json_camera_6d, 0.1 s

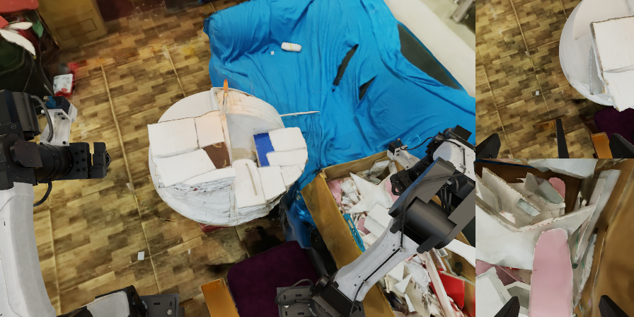R 491 83 894, 6 43 90, 93 -36 10, 69. L -315 5 623, 0 0 100, 100 -5 0, 95. Camera 1044, -1 -45 -89
{"right": {"position": [0.491, 0.083, 0.894], "rotation": [-0.365, -0.832, 0.418, 0.929, -0.355, 0.105], "gripper": 0.069}, "left": {"position": [-0.315, 0.005, 0.623], "rotation": [-0.047, -0.999, -0.002, 0.999, -0.047, 0.002], "gripper": 0.095}}

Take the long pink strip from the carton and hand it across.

{"right": {"position": [0.488, 0.087, 0.894], "rotation": [-0.370, -0.826, 0.426, 0.928, -0.352, 0.123], "gripper": 0.069}, "left": {"position": [-0.315, 0.005, 0.623], "rotation": [-0.047, -0.999, -0.002, 0.999, -0.047, 0.002], "gripper": 0.095}}
